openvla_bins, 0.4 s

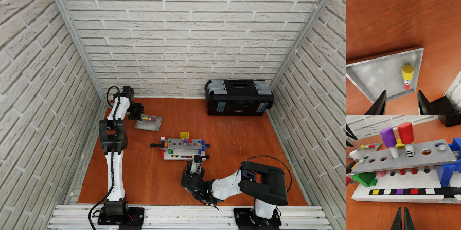R 83 251 880, -18 -48 86, 97 8 25, 3. L -196 9 1059, 31 38 87, 18 -92 34, 42. Camera 895, 1 -62 -78

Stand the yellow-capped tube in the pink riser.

128 128 128 128 128 128 8 128 128 128 128 127 129 112
